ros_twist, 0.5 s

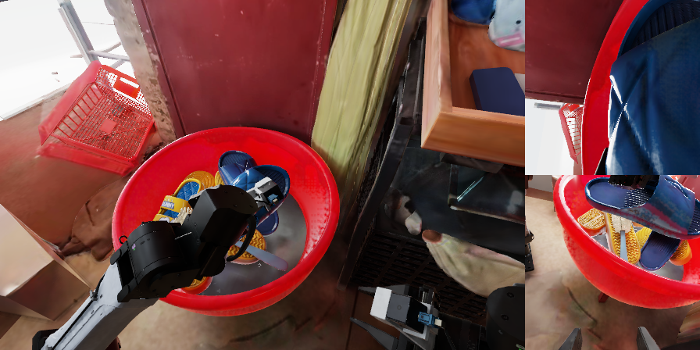R 94 -170 443, 50 75 -43, 87 -42 27, 43. L 305 53 469, 94 -2 -35, -33 -39 -86, 8. Camera -41 -33 874, 69 3 -72, 0 -100 -3

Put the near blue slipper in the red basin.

right_twist: {linear: {x: 0.000, y: 0.000, z: 0.000}, angular: {x: 0.00, y: 0.00, z: 0.00}}
right_gripper: {position: 0.043}
left_twist: {linear: {x: -0.010, y: -0.098, z: -0.173}, angular: {x: 0.20, y: 0.35, z: -0.06}}
left_gripper: {position: 0.000}
